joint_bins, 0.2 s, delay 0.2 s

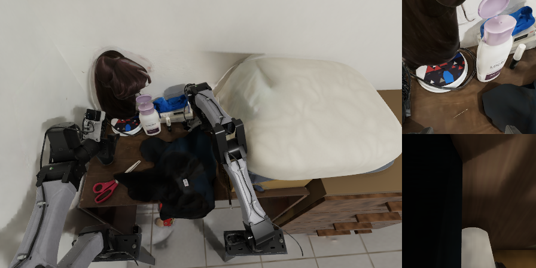R joints 21 152 143 -86 23 -72, 472 -137 38, 4 -39 -92, 100 7 1, 34. L joints 7 55 45 -24 19 12, 319 240 229, 82 -21 -53, -26 -97 -1, 56. Camera -95 -48 849, 55 -3 -83, -4 -100 1

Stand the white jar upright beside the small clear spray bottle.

128 124 122 135 125 111 66 128 128 128 128 128 128 156
